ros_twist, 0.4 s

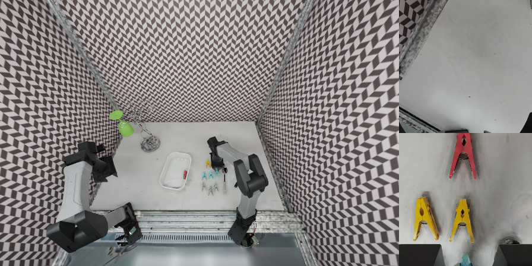R 284 -182 29, 14 0 -99, 3 -100 1, 13. L 173 388 176, 26 15 -95, 51 -86 0, 48. Camera -113 -88 881, 64 2 -77, 0 -100 -2

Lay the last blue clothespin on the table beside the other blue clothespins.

right_twist: {linear: {x: -0.001, y: 0.003, z: -0.007}, angular: {x: 0.03, y: -0.01, z: 0.00}}
right_gripper: {position: 0.000}
left_twist: {linear: {x: 0.000, y: 0.000, z: 0.000}, angular: {x: 0.00, y: 0.00, z: 0.00}}
left_gripper: {position: 0.048}
